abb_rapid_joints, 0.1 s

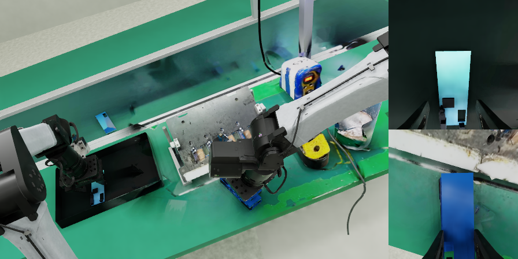R joints 73 124 94 -45 20 51, 190 31 51, 39 13 -91, 34 -94 1, 39. L joints 3 115 77 -47 1 7, 386 417 28, 10 -1 -99, -7 -100 1, 60. Camera -216 128 710, 70 -4 -72, -28 -93 -23
T_ROB_R: MoveAbsJ [73.0,124.1,93.5,-44.9,19.7,50.6], vmax, fine, tool0;
T_ROB_R: g_MoveTo 38.9;
T_ROB_L: MoveAbsJ [3.3,114.5,77.1,-46.8,1.3,6.8], vmax, fine, tool0;
T_ROB_L: g_MoveTo 59.5;

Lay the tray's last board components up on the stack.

T_ROB_R: MoveAbsJ [73.8,125.0,92.8,-42.8,21.2,50.7], vmax, fine, tool0;
T_ROB_R: g_MoveTo 27.8;
T_ROB_L: MoveAbsJ [3.2,115.6,76.6,-44.0,1.5,6.7], vmax, fine, tool0;
